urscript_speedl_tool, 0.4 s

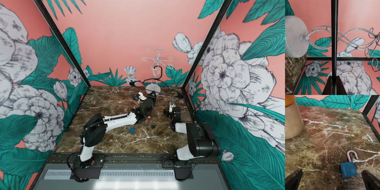R 263 730 436, 11 49 86, 99 -9 -7, 97. L 90 522 457, 31 0 95, 0 -100 0, 6. Camera 799, 1 77 64, 100 -1 0

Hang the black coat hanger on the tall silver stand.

speedl(in_tool([0.000, 0.000, 0.000, 0.00, 0.00, 0.00]), a=5) # right
rq_move(0) # right
speedl(in_tool([0.008, -0.001, 0.107, 0.00, 0.02, 0.00]), a=5) # left
rq_move(255) # left
